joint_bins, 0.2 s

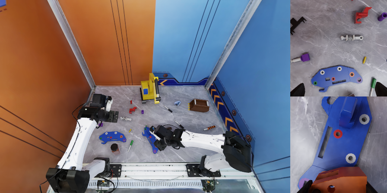R joints 61 84 46 -28 4 11, 166 -38 50, 26 30 -92, 75 -67 0, 65. L joints -5 67 70 -65 2 3, 267 278 217, 46 -7 -88, -14 -99 1, 95. Camera -128 55 874, 65 0 -76, 0 -100 0

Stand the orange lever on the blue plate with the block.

128 127 127 128 128 128 65 128 128 128 128 128 128 255
